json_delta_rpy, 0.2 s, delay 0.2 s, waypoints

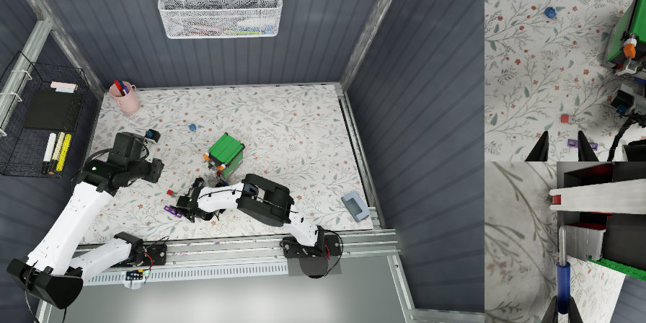R 222 -24 24, 65 -41 -64, 49 -41 77, 10. L 245 201 208, 51 -22 -83, -39 -92 0, 26. Camera -146 -48 965, 46 -3 -89, -5 -100 0

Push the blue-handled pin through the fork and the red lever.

{"right": {"position": {"x": 7.0, "y": 6.1, "z": -4.3}, "rotation": {"roll": 1.1, "pitch": -0.5, "yaw": 0.6}, "grip": 0.03}, "left": {"position": {"x": 0.6, "y": 0.7, "z": -0.3}, "rotation": {"roll": 0.4, "pitch": -0.2, "yaw": 0.2}, "grip": 0.29}}
